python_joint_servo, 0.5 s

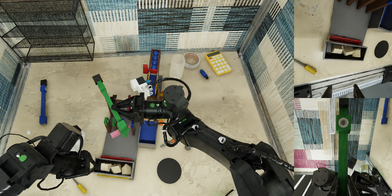R joints 32 94 53 42 -54 91, 301 41 267, 8 100 0, -1 0 -100, 14. L joints -39 63 56 -67 13 -44, 150 140 157, 6 -35 -93, 5 -93 35, 34. Camera 19 -46 827, 49 -2 -87, -5 -100 -1
right.servo_j([0.560, 1.636, 0.925, 0.733, -0.935, 1.584])
right.gripper.move(0.014)
left.servo_j([-0.674, 1.098, 0.981, -1.161, 0.227, -0.761])
left.gripper.move(0.034)

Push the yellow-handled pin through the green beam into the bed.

right.gripper.move(0.000)
left.servo_j([-0.528, 1.082, 0.763, -1.178, 0.296, -1.053])
